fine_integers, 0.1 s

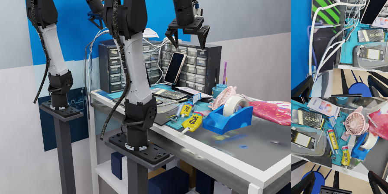R 279 -194 276, 40 8 -91, 23 -97 2, 93. L 285 270 312, 49 -2 -87, -3 -100 1, 93. Camera -499 -768 405, 67 68 -31, 71 -70 0
27883,-19412,27607,-30221,-3548,-6449,9320,28455,27005,31160,30261,-407,7944,9320

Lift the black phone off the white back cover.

28683,-16055,25718,-30175,-4764,-6030,9320,28455,27005,31160,30261,-408,7944,9320
